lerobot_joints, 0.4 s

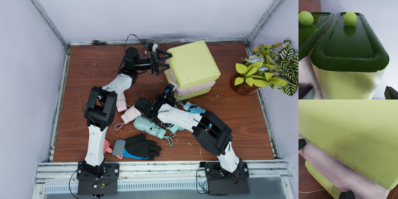R joints 55 125 87 -48 78 85, 368 -63 128, 80 -55 -21, -57 -82 0, 0. L joints -21 135 95 38 64 -89, 488 -39 193, 9 -100 -1, 3 -1 100, 84. Camera 15 45 927, 35 1 -93, -1 -100 -2
{"right_j1.pos": 55.4, "right_j2.pos": 124.6, "right_j3.pos": 87.5, "right_j4.pos": -48.1, "right_j5.pos": 77.7, "right_j6.pos": 85.2, "right_grip.pos": 0, "left_j1.pos": -20.9, "left_j2.pos": 135.5, "left_j3.pos": 95.1, "left_j4.pos": 37.7, "left_j5.pos": 63.9, "left_j6.pos": -89.3, "left_grip.pos": 96}

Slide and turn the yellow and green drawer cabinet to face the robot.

{"right_j1.pos": 55.4, "right_j2.pos": 124.6, "right_j3.pos": 87.4, "right_j4.pos": -48.1, "right_j5.pos": 77.7, "right_j6.pos": 85.1, "right_grip.pos": 0, "left_j1.pos": -20.8, "left_j2.pos": 136.0, "left_j3.pos": 96.1, "left_j4.pos": 37.4, "left_j5.pos": 63.5, "left_j6.pos": -89.3, "left_grip.pos": 95}
